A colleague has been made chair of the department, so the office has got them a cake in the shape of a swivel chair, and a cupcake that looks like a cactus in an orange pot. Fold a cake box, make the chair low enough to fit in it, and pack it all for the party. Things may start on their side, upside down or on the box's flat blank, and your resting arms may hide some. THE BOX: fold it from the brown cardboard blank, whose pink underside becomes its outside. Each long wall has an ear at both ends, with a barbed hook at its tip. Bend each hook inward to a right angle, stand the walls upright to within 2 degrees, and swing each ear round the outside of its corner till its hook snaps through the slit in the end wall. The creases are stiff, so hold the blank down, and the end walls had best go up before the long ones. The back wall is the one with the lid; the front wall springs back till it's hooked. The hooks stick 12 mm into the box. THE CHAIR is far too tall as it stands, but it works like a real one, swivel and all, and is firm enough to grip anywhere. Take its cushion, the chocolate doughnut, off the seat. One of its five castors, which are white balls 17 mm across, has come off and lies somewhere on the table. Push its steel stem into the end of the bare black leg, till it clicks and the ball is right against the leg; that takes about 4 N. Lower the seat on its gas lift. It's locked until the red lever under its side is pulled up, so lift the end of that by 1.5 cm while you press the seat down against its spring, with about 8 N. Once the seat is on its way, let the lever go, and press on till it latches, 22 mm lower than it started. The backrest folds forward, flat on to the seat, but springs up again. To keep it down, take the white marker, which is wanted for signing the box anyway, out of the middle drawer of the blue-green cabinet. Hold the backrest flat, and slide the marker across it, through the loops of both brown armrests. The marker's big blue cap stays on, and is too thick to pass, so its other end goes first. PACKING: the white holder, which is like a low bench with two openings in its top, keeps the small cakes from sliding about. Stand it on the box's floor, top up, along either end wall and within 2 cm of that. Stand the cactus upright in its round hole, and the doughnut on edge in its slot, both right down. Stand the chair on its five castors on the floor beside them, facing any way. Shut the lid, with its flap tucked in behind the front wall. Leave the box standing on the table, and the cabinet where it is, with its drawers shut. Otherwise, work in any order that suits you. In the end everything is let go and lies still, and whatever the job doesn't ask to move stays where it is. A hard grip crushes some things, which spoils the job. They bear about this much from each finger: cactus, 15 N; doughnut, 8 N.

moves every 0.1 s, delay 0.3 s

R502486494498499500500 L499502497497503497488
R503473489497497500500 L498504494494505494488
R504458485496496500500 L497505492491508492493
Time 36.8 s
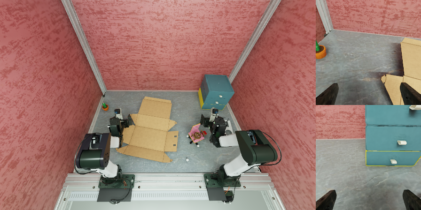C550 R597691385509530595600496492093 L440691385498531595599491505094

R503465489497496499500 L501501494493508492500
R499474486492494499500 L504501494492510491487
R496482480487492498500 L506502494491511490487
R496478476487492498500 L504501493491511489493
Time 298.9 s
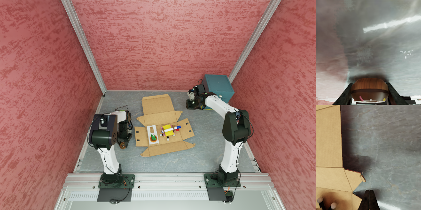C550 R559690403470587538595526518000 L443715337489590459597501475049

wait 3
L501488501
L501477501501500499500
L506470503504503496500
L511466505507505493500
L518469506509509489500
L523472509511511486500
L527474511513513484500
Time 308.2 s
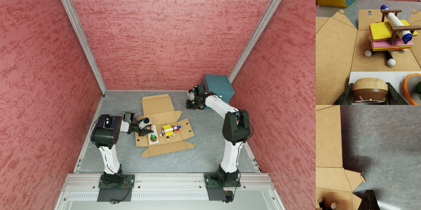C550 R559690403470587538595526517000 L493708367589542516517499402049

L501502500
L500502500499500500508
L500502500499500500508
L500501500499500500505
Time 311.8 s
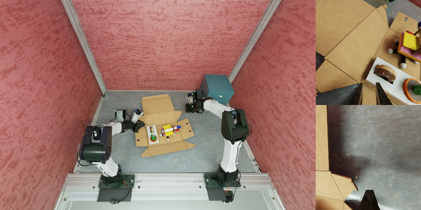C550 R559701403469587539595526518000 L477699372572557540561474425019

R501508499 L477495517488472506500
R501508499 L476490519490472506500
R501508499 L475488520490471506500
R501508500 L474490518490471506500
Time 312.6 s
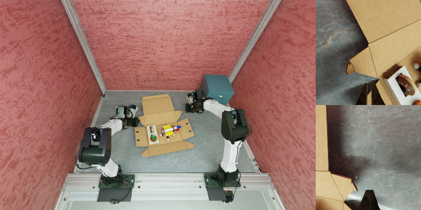C550 R559701403469587539595525518000 L468700379545575550589466471004

R501505500 L474504511487473507500
R501505500 L477506508489476506500
R501505500 L481504505492482506500
R501505500 L485504503496488505500
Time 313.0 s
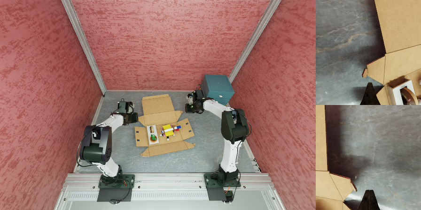C550 R559701403469587539595525518000 L463699383529582549595468497000

R501505500 L488503504498492505500
R501503500 L490504505500494504500
L491506505500495504500
L491506506501495504500
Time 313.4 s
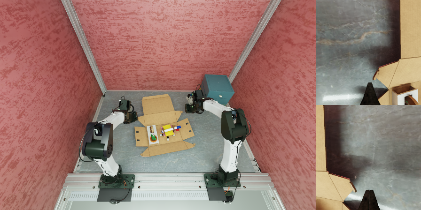C550 R559702403470587538595525518000 L460701384522587545595470512000

L492503506502496505500
L492501506502496505500
L492500504502496504500
L492500504502497504500
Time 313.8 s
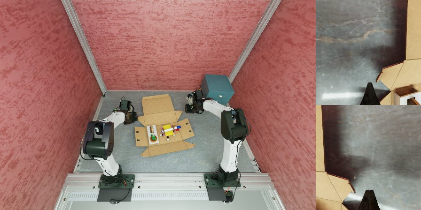C550 R559703403470587538595525517000 L460704384521588544594470515000

L492500504502497504500
L492501503502497504500
L492501503502497504500
L492501503501497504500
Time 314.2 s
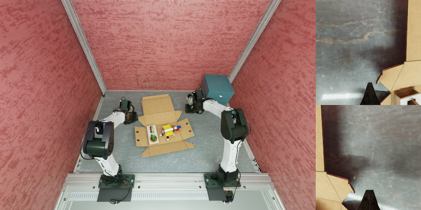C550 R559703403470587538595525517000 L460704384520587544594470515000

L492500504502497504500
L492499504502497504500
L492499504502497504500
L492500503501497504500
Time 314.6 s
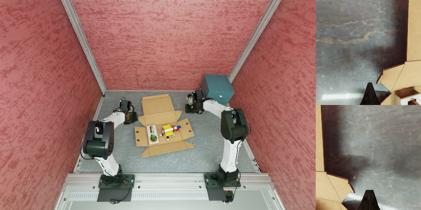C550 R559703403470587538595525517000 L460704384520587544594470515000

L492500503501497504500
L492499503501497504500
L492499503501497504500
L492499503501497504500
L492500503501497504500
L492499503501497504500
L493499503501497504500
L493499503501497504500
L494499503501497503500
L494499503501498503500
L495499503501498503500
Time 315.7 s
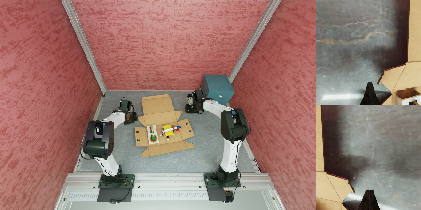C550 R559703403470587538595525517000 L459704384519587545594471516000

L495499503501498503500
L495499503501498503500
R498502501 L495501504501498503500
R496504501 L496503506501498503500
R495506502 L497505507501498502500
R495507502 L499505508
R495507503 L499503510503499501500
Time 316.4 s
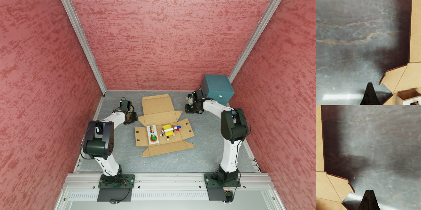C550 R559703403470587538595525517000 L459704384518588545595472516000

R495506504 L500502510503499501500
R493503503 L502500510503499502500
R490500502 L504499508502499502500
R488496500 L506495507503499501500
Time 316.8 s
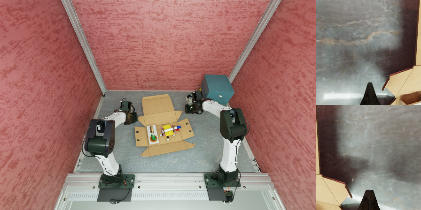C550 R559705404470587538595526517000 L459707385518588544595473517000

R487493499 L505492507503498501500
R489491499 L504489507503498501500
R492489498 L503487506503498501500
R493488498 L503485506503498501500
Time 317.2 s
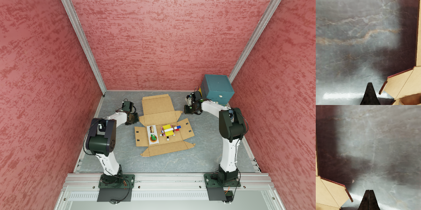C550 R557707404469588537595526517000 L461708385518588543595473516000

R492486497 L505484505503499501500
R489486496501500500500 L508483506504499500500
R487485496 L510483506504500500500
R486484496502499500500 L511483507504500499500
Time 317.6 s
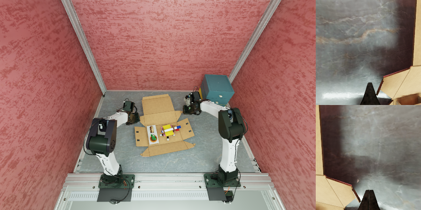C550 R555707403469588536595527517000 L462708385517589543595473517000

R485484497 L510483509505500499500
R485484497502498501500 L511483509505500498500
R489484499 L510484509505500498500
R487483499502499501500 L513483510505501498500
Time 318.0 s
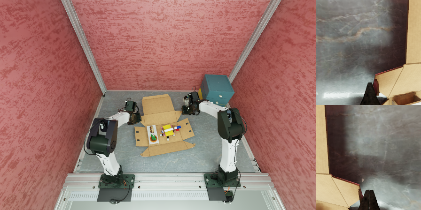C550 R552707402468588536595527517000 L465708385517589543595474517000

R484483498502498502500 L516483511506502497500
R481483498502498502500 L518483511506502496500
R479483497503497503500 L520483511506503495500
R479483497503497503500 L520483512506503495500
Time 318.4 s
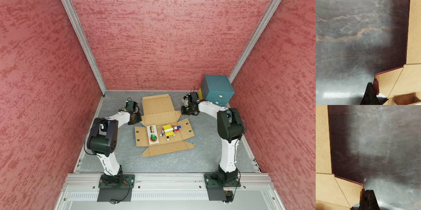C550 R552707402469588536595527517000 L465707385515589543595475518000

R479483497502496503500 L520483511506504495500
R479483497502496503500 L520483511506504495500
R479482497503496503500 L519483512506504494500
R479482497503495504500 L519484512506504494500
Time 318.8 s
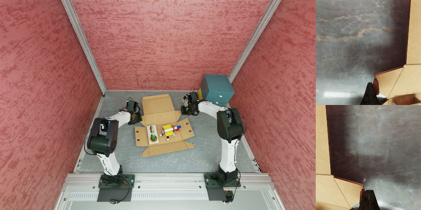C550 R552707402470588536595526516000 L465707385514589543595476519000

R479483497502495504500 L520484511506504494500
R479482497502495504500 L520484511506504494500
R479482497502495504500 L520484512506504494500
R479482497502495504500 L519484512506504494500
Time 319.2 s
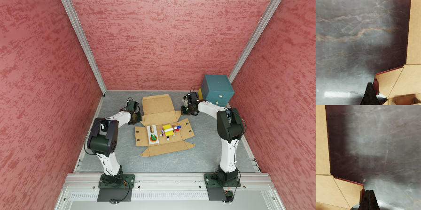C550 R552707402471588536595526515000 L465707385513589543595477520000

R479482497502495504500 L519483512506505494500
R479482497502495504500 L519484512506505494500
R479482497502495504500 L520484512506505494500
R480483497502496504500 L520484512506504494500
R480484498503496504500 L520484512506504494500
R481485498503496505500 L519484512506505494500
R481485498503496505500 L520484512506505494500
R481485498503495505500 L520484512506505494500
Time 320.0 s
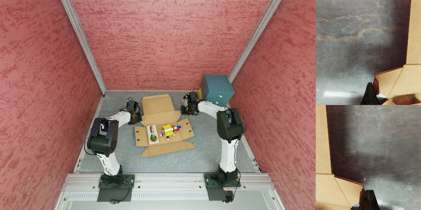C550 R552706401471589536596525515000 L465707385513589543595477520000

R481485498503495505500 L520484512506505494500
R481485498503496505500 L520484512506505494500
R481485498503496505500 L520484512506505494500
R480485498503496505500 L519485511506504494500
R480485498503495505500 L519486511506504494500
R480485498503495506500 L519486511506504494500
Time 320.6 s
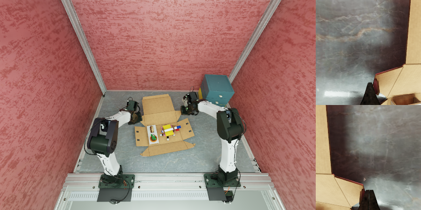C550 R552706401472589536596524515000 L465707385513590543595477520000

R480483498503495506500 L519484511506504494500
R480481498503495506500 L519482510506505494500
R480479498503495506500 L519480510506505494500
R480476498503495506500 L518478511506504494500
R480474498503495506500 L518476511507504494500
R480473498503495506500 L518475510507504494500
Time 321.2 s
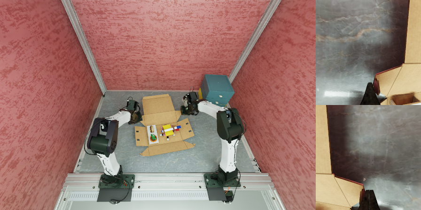C550 R552706401472589536596524515000 L465706385513590542595477520000

R481469499503496506500 L517471509507504494500
R482466499503496506500 L517465508506504494500
R483469500503496506500 L516467508507504494500
R486475500503497505500 L514471507506503495500
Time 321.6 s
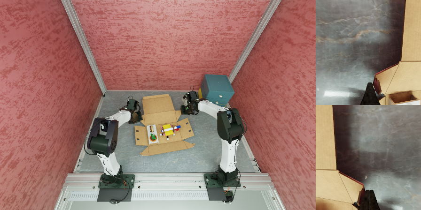C550 R551704401472589535596524515000 L466705386513590542595477520000

R492483501503498504500 L508480505505502496500
R500488502 L501485504504500498500
R506490504 L496488503503499500500
R509490505503503499500 L495488503503498501500
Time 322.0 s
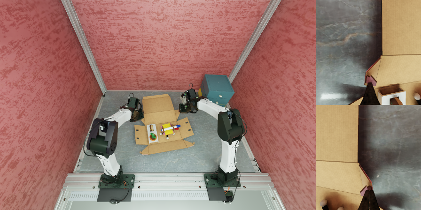C550 R545699400466588535594528520000 L470700387519588544595472515000

R509490506503503499500 L494488503503498501500
R510490506503503499500 L494488503503498501500
R510490506503503499500 L494488503503498501500
R510490506503503499500 L494488503503498501500
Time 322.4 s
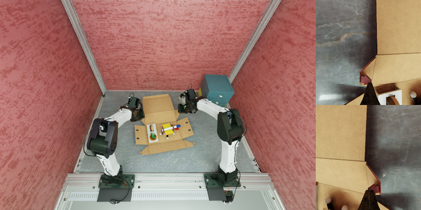C550 R544699399464587533593530522000 L472700387521587544594470514000

R510490506503503499500 L494488503503498501500
R510490506503503499500 L494489503503498501500
R509491505503503499500 L494492502502498501500
R508493504502503499500 L496497501
R507497504502502498500 L496500500
R507500503501502498500 L496501499
R507501503 L496501499
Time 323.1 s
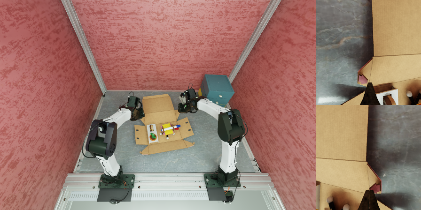C550 R544697400464587534593530522000 L472697388522586546594469513000

R507501503500502498500 L496501499
R507501503501502498500 L496501499
R507501503501502498500 L496501499
R507501503500502498500 L496501499
R507501503500502498500 L497501500
R506501503501502498500 L497501500
R506501503501502498500 L497500500
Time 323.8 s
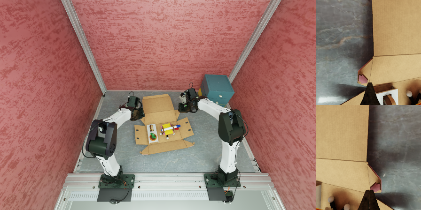C550 R544696400463586535593531522000 L472697388521586546594470513000

R507501503501502498500 L498500500
R511495495499502497500 L497494491498500500500
R515488487496502497500 L497487483496500500500
R520491473493501496500 L497490469493501500500
R524498463490500495500 L498496459490502499500
R524508455488499495500 L498506452487503499500
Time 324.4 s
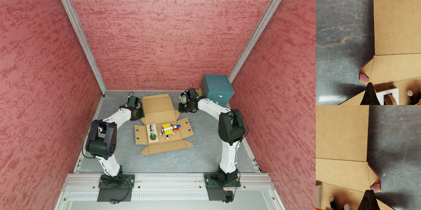C550 R544695399463586535593530522000 L471696387521587545594470514000

R524517450485497494500 L498517445484503499500
R523519448484497494500 L499521442482504499500
R523517449484496495500 L500519442482504499500
R523515448484496495500 L501516442483505498500
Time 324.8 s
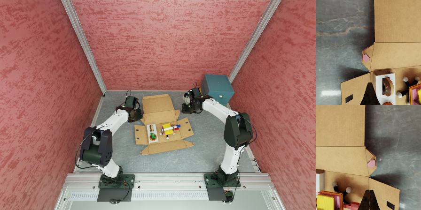C550 R549690390466589531594530520000 L470691378521588542594471514000

R523514448484496495500 L502515441483505498500
R522514448484496495500 L502516441482505498500
R522514446483496495500 L502516441482505498500
R522513445483496495500 L501516440481505498500
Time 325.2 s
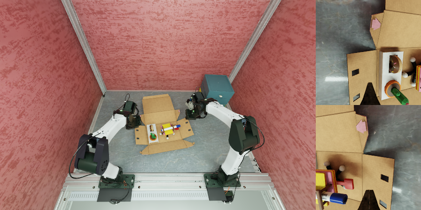C550 R555693377468593519594528518000 L469693363523593530595472516000

R522513445483496495500 L501515440481505498500
R523513444483496496500 L501514439481505499500
R522512445483496496500 L501514440481505499500
R521512448483496496500 L501513442482505499500
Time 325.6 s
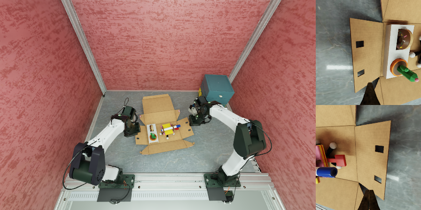C550 R560694364471596507595527517000 L468694349525595518595472517000

R516510459486497497500 L500512453485504499500
R514511463487497497500 L500513459486503499500
R513512467488497497500 L500514464487503499500
R512512468489497498500 L500514466487503499500
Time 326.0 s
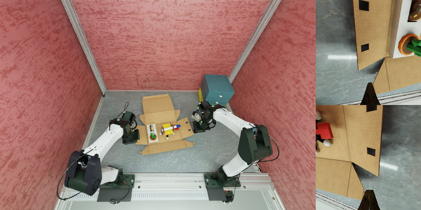C550 R565696351474597496595526517000 L468696335526596506595473516000

R511511471490498498500 L500513468488502499500
R510510474491498498500 L501511472490502499500
R507511480492498498500 L501512477492502499500
R506513483493499498500 L501514482492502499500
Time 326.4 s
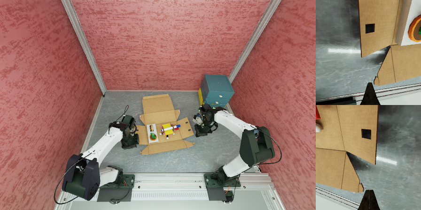C550 R568697345476596490595526517000 L468697328526596499595474517000

R506515485493499498500 L500516485493501499500
R505516487494499499500 L501516487494501499500
R504515489494499499500 L501516489494501499500
R504513490494499499500 L501513490494501499500
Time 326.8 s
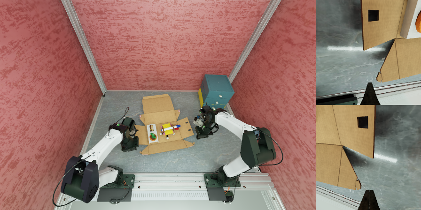C550 R569699342476596488595526517000 L468699325527596496595474516000

R504511490494499499500 L501511491494501499500
R504511490494499499500 L501510490494501500500
R505511489493499499500 L500510488494501500500
R505511488493499499500 L500510488494501500500
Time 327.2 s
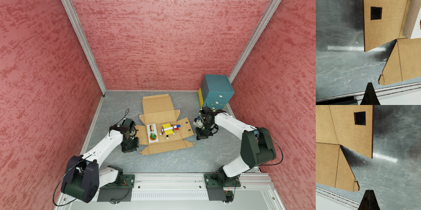C550 R569700342476596488595526517000 L468701325527596496595474516000

R505511488493499498500 L500510488493501500500
R504511488493499498500 L500509488494501500500
R504511488493499498500 L500509488494501500500
R504511488493499498500 L500509488494501500500
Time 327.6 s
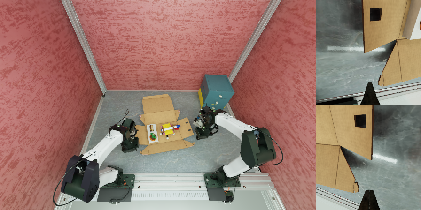C550 R569700342476596488595526518000 L468701325527596496595474516000

R505511488493499498500 L500509488494501500500
R505511488493500498500 L500509488494501500500
R504509489494500499500 L500507490494501500500
R503508490494499499500 L501504493496501500500
R503507491495499499500 L501502496
R503507491495499499500 L500501496
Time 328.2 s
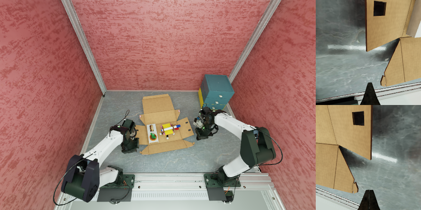C550 R569701342476596487595526517000 L468703323527596494595474517000

R503507491495500499500 L500501497
R503507491495500499500 L500501497
R503507491495499499500 L500501497
R503507492495500499500 L500501497
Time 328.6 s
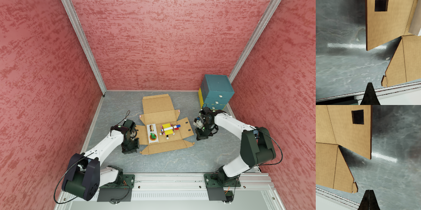C550 R569701341476596487595526517000 L468703323527596492595474517000

R503507492495500499500 L500501497
R503507492495499499500 L500501497
R503507492495499499500 L499501497
R503507492495500499500 L499501497
R503507492495500499500 L499500498
R503507492495500499500
R503507492495500499500
R503507492495500499500
R503506493495500499500
R502504494497500499500
R501501496
R501500496
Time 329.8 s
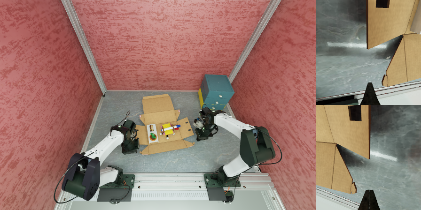C550 R570702341477596485595526517000 L468703322527596491595475517000

R501499497
R501499497
R500501496 L501502500
R499503494 L502504499
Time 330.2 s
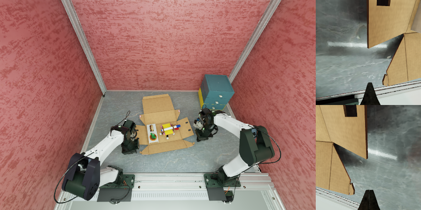C550 R570703340477596484595525516000 L468703322527596491595475517000

R498505493 L503506498
R498505495 L504508497
R497504497 L504508498
R495503498 L504508499
R496501499 L504505501
R496499500 L503503502
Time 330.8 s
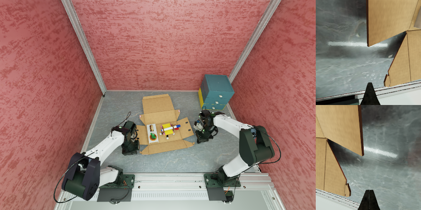C550 R570705338478596482595525516000 L469705320527596490596475516000

R497498501 L502501503
R497497501 L502501502
R497497500 L501501502
R497497500 L501501502
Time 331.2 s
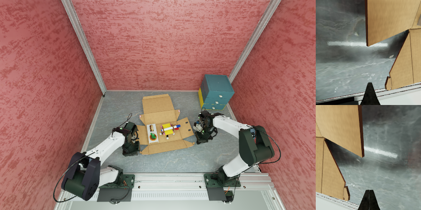C550 R570707337478596482595525516000 L469706320527596489596475515000

R497497500 L501501502
R498497500 L501501502
R498497500 L501501502
R498497500 L501501502
R498497501
R498497501
R498497501
